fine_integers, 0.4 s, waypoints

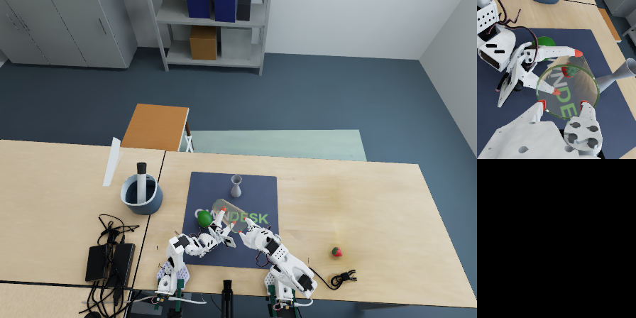R 135 -47 130, 50 53 -69, 87 -32 38, 40. L 181 -6 73, 66 -75 -5, -42 -32 -85, 71. Camera -138 -23 971, 55 0 -83, 5 -100 3
13461,-4689,13027,-21608,-17722,-11901,4045,18078,-556,7279,-13015,17654,-20890,7072

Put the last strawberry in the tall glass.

14042,-9705,13941,-23232,-18549,-11729,4148,18055,-581,7287,-13017,17664,-20891,2958
